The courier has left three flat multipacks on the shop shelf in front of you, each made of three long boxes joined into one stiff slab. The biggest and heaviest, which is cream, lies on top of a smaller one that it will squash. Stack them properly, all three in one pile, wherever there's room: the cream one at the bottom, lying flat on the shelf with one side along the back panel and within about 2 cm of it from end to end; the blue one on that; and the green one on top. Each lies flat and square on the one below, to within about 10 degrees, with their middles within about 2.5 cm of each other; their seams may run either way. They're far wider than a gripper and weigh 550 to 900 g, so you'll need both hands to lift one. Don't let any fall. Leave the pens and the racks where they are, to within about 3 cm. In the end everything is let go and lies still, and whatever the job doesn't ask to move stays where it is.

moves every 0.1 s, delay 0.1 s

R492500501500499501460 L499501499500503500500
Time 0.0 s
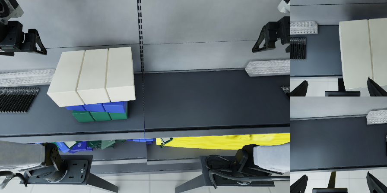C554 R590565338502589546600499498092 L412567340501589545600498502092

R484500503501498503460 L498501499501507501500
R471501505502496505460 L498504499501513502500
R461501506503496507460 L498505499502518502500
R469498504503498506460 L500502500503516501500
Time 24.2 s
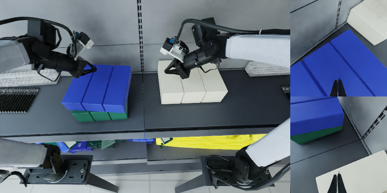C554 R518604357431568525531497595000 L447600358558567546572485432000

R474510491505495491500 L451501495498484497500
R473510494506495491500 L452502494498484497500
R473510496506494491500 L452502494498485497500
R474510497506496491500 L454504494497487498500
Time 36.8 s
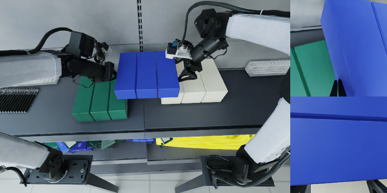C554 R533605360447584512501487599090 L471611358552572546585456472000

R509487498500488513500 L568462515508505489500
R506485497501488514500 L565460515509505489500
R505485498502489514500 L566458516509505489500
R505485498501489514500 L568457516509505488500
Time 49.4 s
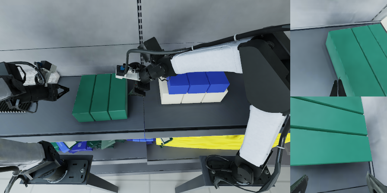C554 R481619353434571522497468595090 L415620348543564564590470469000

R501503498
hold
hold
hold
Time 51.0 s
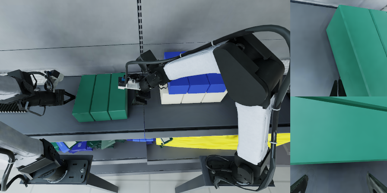C554 R483635351441579515495478597090 L416634348549569553587456476000

R491495505 L510505498497500498500
R492493504 L507504498
R493492504 L505504497
R492492504 L505504496
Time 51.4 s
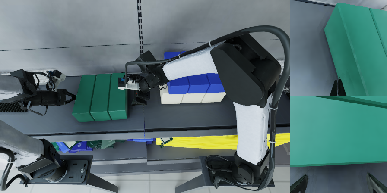C554 R482636352441580514495479598090 L417635348550569552586455476000

R492492504 L505504496
R492492504 L505504496
R494493503 L504504496
R496496500 L503504496
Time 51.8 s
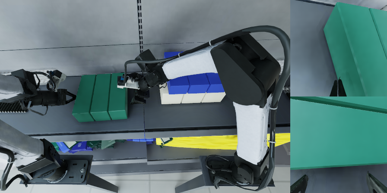C554 R481635353440579515495477597090 L418635348550569552586455477000

R497499499 L503504496
R498500498 L503504496
R498500499 L502503496
L501502498
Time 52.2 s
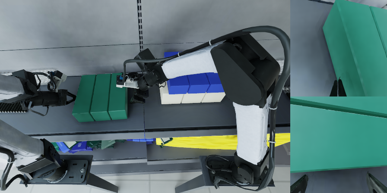C554 R481634353440579515495477597090 L418636348551569551586454477000

hold
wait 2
R496500499 L504500500
R492500499 L508500501
R492500499 L508499500
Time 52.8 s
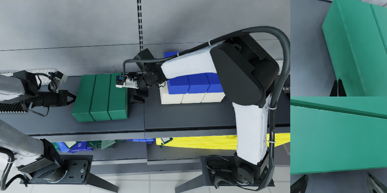C554 R480634353440579515495477597090 L419636348551569551586454477000

R494499498499500501500 L506497500
R495497498499500502500 L506495500501501498500
R494495498499499502500 L508493500502502497500
R492494497499498503500 L510492500503503497500
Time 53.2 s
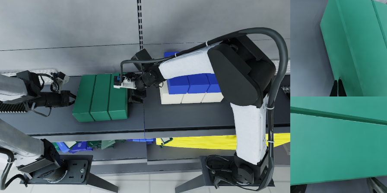C554 R478634352440579515494477597090 L420637347550570550586454478000

R491494496499498503500 L512491500503503496500
R492494496499498503500 L511491500503503496500
R492494496499498503500 L511491500503503496500
R493494496500498503500 L511491500503503496500
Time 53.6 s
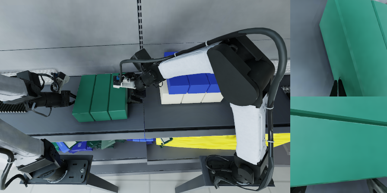C554 R477634352440579515494477597090 L420637348550570550586454478000

R493494496500498503500 L510491500503503496500
R493494496500498503500 L510491500503503496500
R493494496500498503500 L510491500503503496500
R493495496500498503500 L510491500503503496500
R493495496500498503500 L509492501502503496500
R494495496500498503500 L509492501502502496500
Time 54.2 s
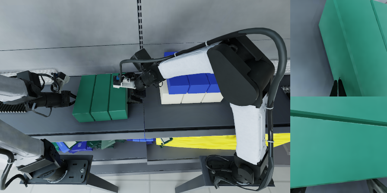C554 R477634352440579515494477597090 L421637347550570551586454478000

R494495496499498503500 L508492502502502496500
R494495496499498503500 L508492502502502496500
R494495496499498503500 L508492502503503496500
R495496497499498503500 L508492502503503496500
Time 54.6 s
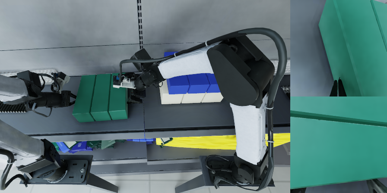C554 R477634352440579515494477597090 L421637347550570550586454478000

R490495493499496503500 L514488502506505494500
R485494489498495504500 L520485503509507492500
R479487486499493507500 L526480503510509489500
R474479483499491510500 L531477503509510486500
R480466486500490511500 L534472503507510485500
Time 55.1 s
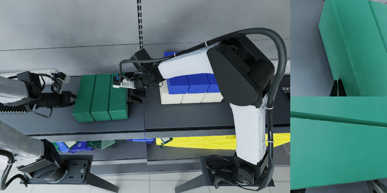C554 R477634352440579515494477597090 L421637347549570552587456477000

R485456488502490513500 L537469502506510484500
R486454488502490513500 L537469502507510484500
R489452484501488513500 L541465503507511483500
R489451480500487514500 L543463502506511483500
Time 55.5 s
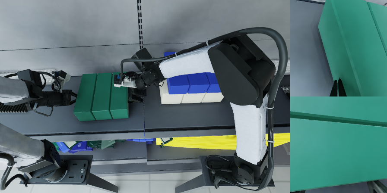C554 R479633353440579515495478597090 L422635348548570553587457477000

R489451478500487514500 L544462503506512483500
R485455478500487514500 L540465503507512483500
R485457478500488513500 L537465505508512484500
R485458479500488513500 L535464506508512485500
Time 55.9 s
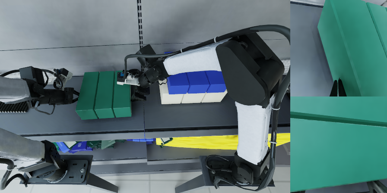C554 R482631354440579514495478598090 L426632348549570553587456477000

R487458480500489513500 L535462507509512485500
R487459480500489512500 L534461509510512486500
R488460481500490512500 L533461511510513486500
R488460481500490512500 L532460511510513487500
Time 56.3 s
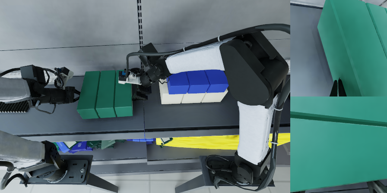C554 R484630354440579514495479598090 L427630348549569553587456477000

R487461482501490512500 L530460512511512487500
R486463481501490512500 L529462511511512487500
R485465481500490512500 L528464510510512487500
R484466480500490511500 L527465510510512487500
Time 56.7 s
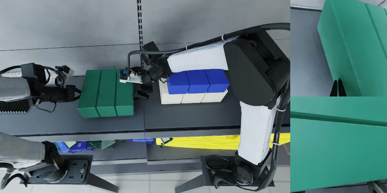C554 R485628354440579514495479598091 L429629349550569553587456476000

R483466481500489512500 L527465510510512487500
R483466481500489512500 L527466510510512487500
R483465481500490512500 L527466510510512487500
R483466481500490511500 L527466509510511487500
R483466481500489511500 L527466509510511487500
R488458484502490513500 L532459511509511489500
R493450488504490516500 L538453512509512492500
R499435492506489515500 L544443514509509490500
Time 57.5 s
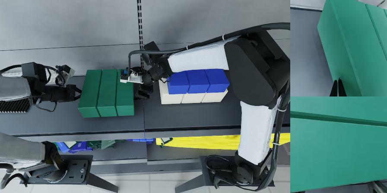C554 R487628354440579514496479598091 L430627349549570552587457476000

R502421495508488514500 L547437515508507488500
R495428493508488514500 L540446512506506486500
R496425494508488514500 L542441513507506486500
R502423492506488512500 L548435512507507487500
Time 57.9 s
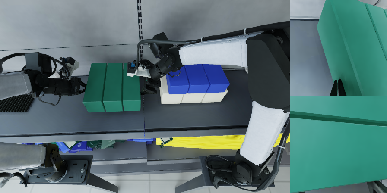C554 R493620356441579516496478597091 L437620351549570553587457476000

R499431491506488512500 L545441511508508487500
R500428493508488514500 L547433513510508488500
R504428491506489513500 L551429512510509489500
R500437488504489513500 L547436510510510489500
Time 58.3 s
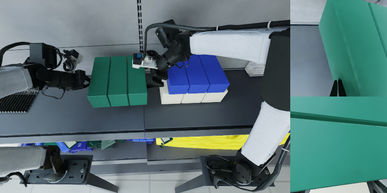C554 R501610357443580516495477597091 L444612352549570552587456478000

R501434490506489514500 L549432512510509488500
R505433489505489513500 L553431510508509489500
R501441487504489513500 L549438508508510488500
R502441489506489514500 L551440511508510488500
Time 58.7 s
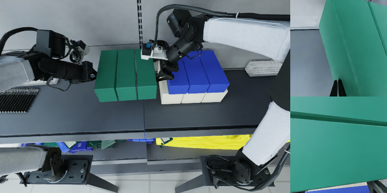C554 R509601358444581516495478597091 L453603353549570552587456477000

R505443487504489513500 L555445510505509489500
R504449486503489513500 L554449509505510489500
R505449488505489513500 L556448510506509488500
R507452487505489513500 L559448509507509488500
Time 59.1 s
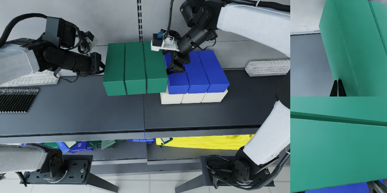C554 R519593360445582517496476597091 L462597356549570552587456477000

R507455486504489513500 L559450508506510488500
R509458488505490513500 L562450509508509488500
R511462489505490512500 L565450510509509488500
R502466486504490513500 L556454508508509488500
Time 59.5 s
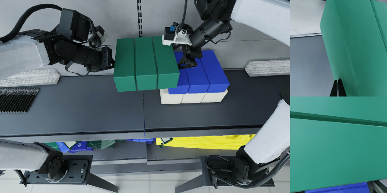C554 R528590361447583518496476597091 L472594357549571551587456477000

R497467486504490513500 L551454508509509488500
R501471488503490512500 L555454509509509488500
R512475490501492512500 L565453510509509488500
R504477490502491512500 L557454509509509488500
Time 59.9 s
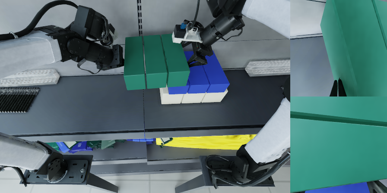C554 R537588362449584519496476597091 L481593359549571551587457477000

R496480490502491512500 L550455507509508488500
R499483492501491512500 L554454508509508487500
R509486494499492512500 L565453509510509487500
R502487493499492513500 L558454507510509487500
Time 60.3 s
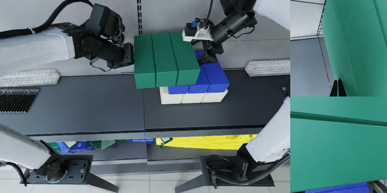C554 R546587364450584521497474597091 L490593361549571550587457477000

R495491494499491513500 L552454505509508487500
R497490494498491514500 L556454505508508488500
R507488495498492514500 L568453505508509487500
R499488493499492514500 L560453503508509487500
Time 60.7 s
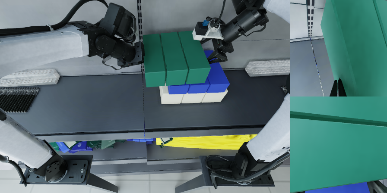C554 R556588365451585520497475597091 L500593363549571550587457476000

R492487493501491514500 L554454500508509487500
R494486494500492515500 L558454500508509487500
R491486494500492515500 L555453500508509487500
R497488495499493516500 L562455499507510487500
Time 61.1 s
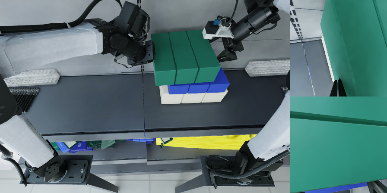C554 R563587367452585521497474596091 L507593364549571550587457476000

R494488495499492516500 L560455498507509487500
R499489496499494516500 L564457500508509486500
R498491497499494516500 L562459499507509487500
R495491497499495516500 L559459499507509487500
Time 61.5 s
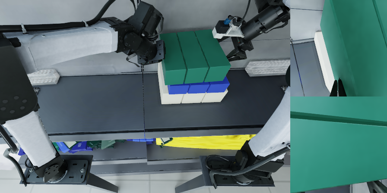C554 R572588368452585521497475597091 L516594365549572549587457475000

R492491497499495516500 L555459499507509487500
R484489495499495516500 L547457496508509487500
R479491495499495516500 L542457497508509486500
R477494495499496516500 L539458498508508486500
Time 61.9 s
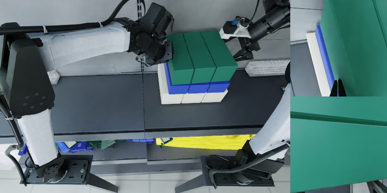C554 R578589369452585520497475597091 L522596366549572549587457475000

R478495495498496516500 L540458499509508486500
R479497495498497516500 L540458499509508486500
R478499495497497515500 L540458499509508486500
R478499495497497515500 L540457499509508486500
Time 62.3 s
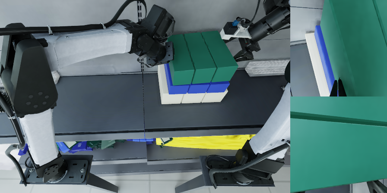C554 R579590370452585521497475597091 L523597367550572549587457475000

R479501494496498515500 L540457499509509486500
R478500493496498515500 L539455498509509486500
R477498492496497515500 L538453496509509486500
R476498491496497515500 L537452496508509487500
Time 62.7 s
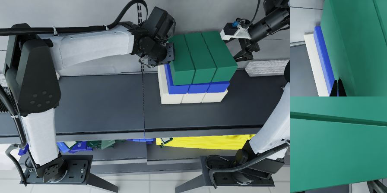C554 R580591371452585521497474597091 L524598368550571550587457475000

R476498491496497515500 L537452495508509487500
R475497491496497515500 L537452495509509486500
R475497490496497515500 L536453494508509486500
R475497490496497515500 L536454494508509487500
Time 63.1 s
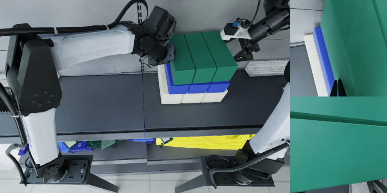C554 R580591371452585522497474597091 L524598369550571550587457475000

R475497490496497515500 L536454494508509487500
R477503490494497514500 L532466496508508488500
R480510490492497512500 L529478497507506489500
R480509490492497512500 L528479497506506489500
R476512487493496515500 L527487494504507493500
R474512485494496516500 L527490493504507495500
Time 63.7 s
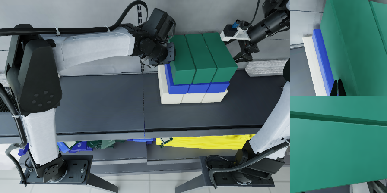C554 R581594372452585520498476597091 L524599369550569551586456475000

R478511485493497514500 L523495495503506496500
R481505485493497513500 L519495496503505497500
R483505485493497511500 L517498497503505498500
R485507485493498510500 L515501498502504498500
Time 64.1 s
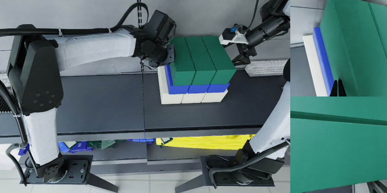C554 R581597372451585519499477597091 L524600369550570551587457475000

R486508485492498509500 L514502498502504499500
R488508485492498508500 L512501499502503499500
R491509485492498507500 L510500501503502499500
R493510485492499507500 L507500503503502500500
R495510485492499506500 L505500504503501500500
R496510485492499505500 L504499504503501500500
R496510485492499505500 L504499504503500500500
R496510485492499505500 L504499504503501500500
R496510485492499505500 L505499504503501500500
R496510485492499505500 L505499504503501500500
R496510485492499505500 L504499504503501500500
R495510485492499505500 L504499504503501500500
R496510485492499505500 L504499504503501500500
R496510485492499505500 L505499504503501500500
R507510486492501503500 L491493509504499502500
R518510487493502501500 L478487514505498503500
R527510487493503499500 L469482518506496504500
R529495489497506499500 L469477510505498502500
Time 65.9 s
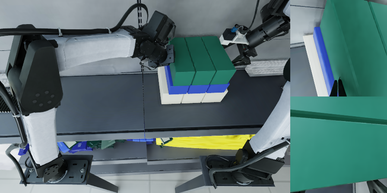C554 R582598372450585519499478598091 L524600369550570550587457474000

R529482491501508498500 L471473504505498501500
R527474491503510498500 L475473499504499500500
R521480489501508497500 L480480503504498501500
R522484483500508497500 L478487502504497501500
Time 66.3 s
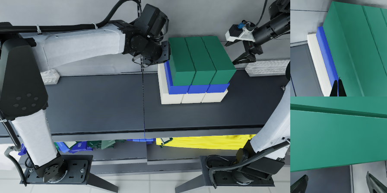C554 R586594373450583524503475597091 L520594366553569549585456471000

R525487480499508497500 L476493501504496502500
R527491478499509498500 L475492500505496501500
R525495477498509498500 L478487503506496500500
R521499476496508498500 L480487505506496500500
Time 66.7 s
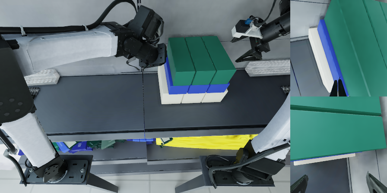C554 R589589371451582529507471595091 L516595361554570547584455471000

R519500478496507498500 L482489507506496501500
R519501479496506498500 L482491507505495502500
R520502480496506498500 L482491508505495502500
R520502480497506498500 L482490507506495501500
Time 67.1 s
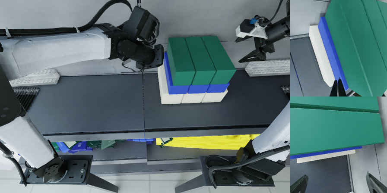C554 R591588370452582531511470595091 L514594358555569547583454470000

R518502480497506498500 L483490508506495501500
R516502481496505498500 L485491511505495501500
R514502482496504498500 L487491513505495502500
R513503483495504498500 L488492514505495502500
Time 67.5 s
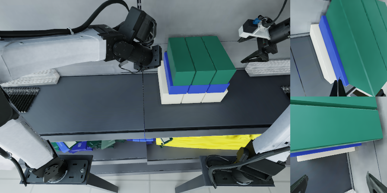C554 R592588369452581533512469594091 L513593357556569547583453469000

R513503483495504498500 L488492514505495502500
R513503483495504498500 L488492514505495502500
R511503485496503497500 L489492513505495502500
R507503490497502497500 L491493511504496502500
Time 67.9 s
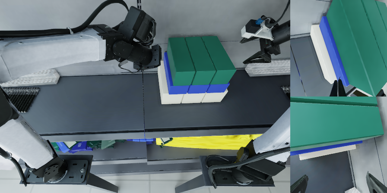C554 R594588367453581534515470594091 L512593358555568548583454470000

R504504494498501497500 L494494508503497501500
R503504497 L497495505
R502503498 L499496503
L501496501
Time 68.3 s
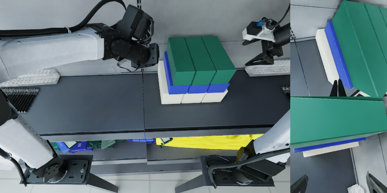C554 R596588365455583532515472595091 L510592360552568551585456471000

L502496501
L502496501
L502496501
L501498500
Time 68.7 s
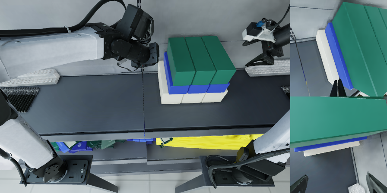C554 R596589364455584532515472595091 L510592360552568552585456471000

hold
hold
L501500500500500500540
L501500500500500500540
L501500500500500500540
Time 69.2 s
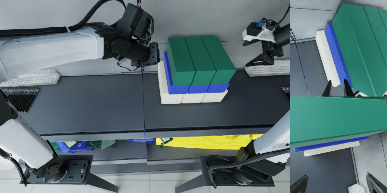C554 R596589364455584532515472595091 L510591360552568552585456471028

L501500500500500500540
L501500500500500500540
L501500500500500500524
L500501500500500500509
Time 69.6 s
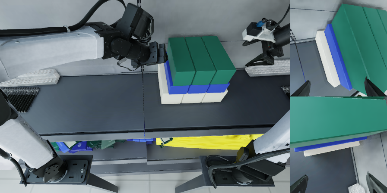C554 R596589364455584532515472595091 L510591360553567552585456471087

hold
hold
hold
hold
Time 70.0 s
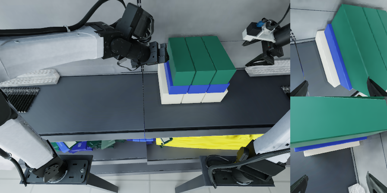C554 R596589364455584532515472595091 L510591360553567552585456471091

hold
hold
hold
hold
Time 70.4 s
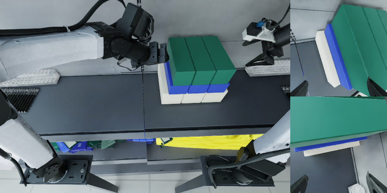C554 R596589364455584532515472595091 L510591360553567552585456471091

hold
hold
hold
hold
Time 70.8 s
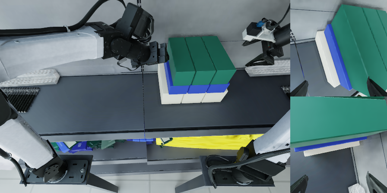C554 R596589364455584532515472595091 L510591360553567552585456471091

hold
hold
hold
hold
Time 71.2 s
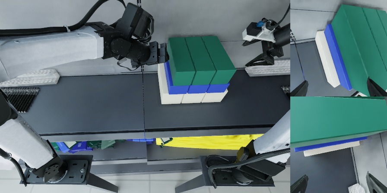C554 R596589364455584532515472595091 L510591360553567552585456471091

done
